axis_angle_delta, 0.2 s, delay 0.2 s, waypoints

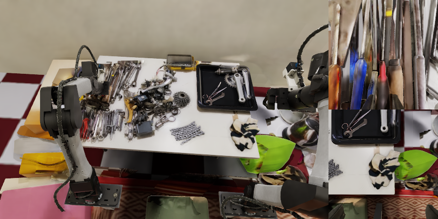R 275 -346 305, 45 1 -89, 0 -100 -1, 93. L 498 365 45, 56 -1 -83, -2 -100 -1, 22. Camera -122 21 842, 54 3 -84, 6 -100 1

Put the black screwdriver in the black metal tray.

right position: 0.0 0.0 0.0
left position: -0.6 0.0 -2.2; rotation: -0.24 0.68 -0.69 0.7; gripper: 2.3
